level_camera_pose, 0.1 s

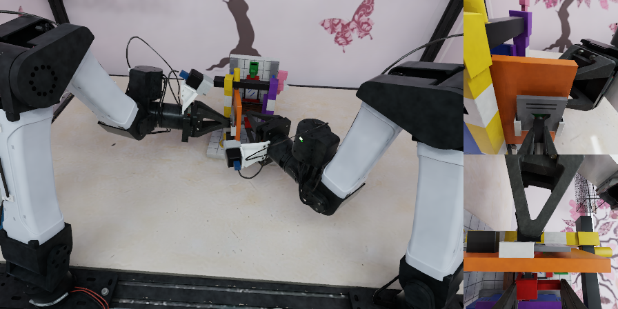R 56 407 535, -55 -1 83, -1 -100 -2, 40. L -8 415 543, 99 14 5, 6 -7 -100, 10. Camera 543, 2 69 72, 100 -3 0
R514602384445499583499400498040 L498604386599514505506493400010

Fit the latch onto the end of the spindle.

R511602384445500584498400499000 L498604386599514505506493400000
